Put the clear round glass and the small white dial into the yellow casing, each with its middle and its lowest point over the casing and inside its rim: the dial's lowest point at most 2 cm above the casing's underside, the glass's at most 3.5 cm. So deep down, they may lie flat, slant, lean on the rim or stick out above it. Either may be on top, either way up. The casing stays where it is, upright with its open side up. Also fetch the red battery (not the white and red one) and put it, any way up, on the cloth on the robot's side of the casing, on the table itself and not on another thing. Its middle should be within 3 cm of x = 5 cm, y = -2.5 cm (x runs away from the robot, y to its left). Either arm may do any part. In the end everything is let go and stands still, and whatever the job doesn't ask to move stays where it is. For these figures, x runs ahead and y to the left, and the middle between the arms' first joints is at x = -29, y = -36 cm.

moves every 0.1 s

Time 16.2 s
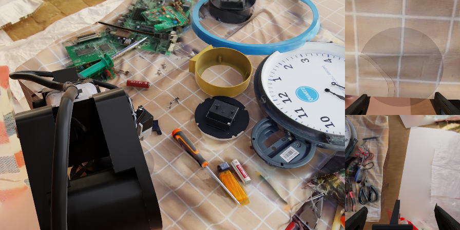C551 R619596285533587537575500434092 L474673354517597516570499428085

hold
hold
L501492499
L501483500
L503472506
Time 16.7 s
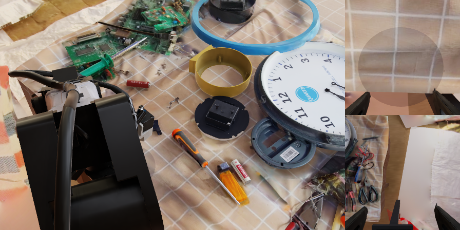C551 R619596285533587537575500434092 L475671353518597513569497428085

L505466514501499501500
L512462522500497502500
L517461527499494504500
L520468529497492504500
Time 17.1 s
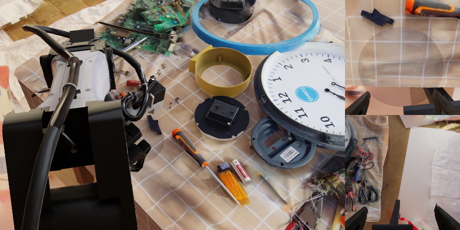C551 R619596285533587537575500434092 L480658360516598514567499426085

L521476529495490505500
L519483525494490505500
L520488526494490506500
L522492529495491506500
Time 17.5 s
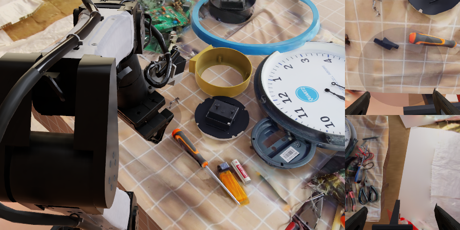C551 R619596285533587537575500434092 L488652369512599509570498428085

L524494531494492507500
L525495531494492507500
L525495532495492507500
L525495531496492507500
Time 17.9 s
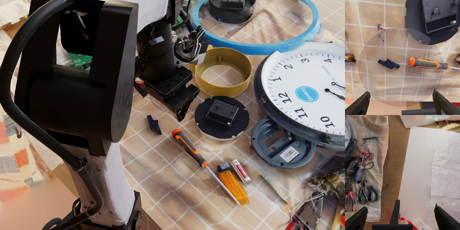C551 R619596285533587537575500434092 L498651380506600502572496431085

L525495532496493507500
L526496532495493507500
L526497533495494507500
L527497533496494507500
